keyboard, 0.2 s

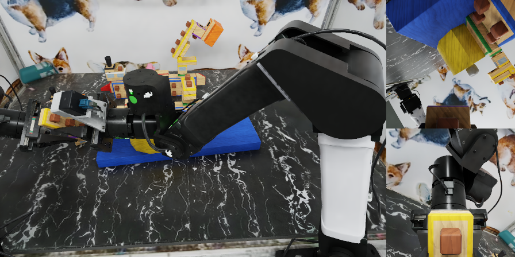R -247 307 360, -100 5 6, 2 -55 84, 31. L -269 375 405, 86 44 27, 1 -54 84, 31. Camera 505, 0 67 74, 100 0 0

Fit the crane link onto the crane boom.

R> x31 L> d2 r1 s1 x31
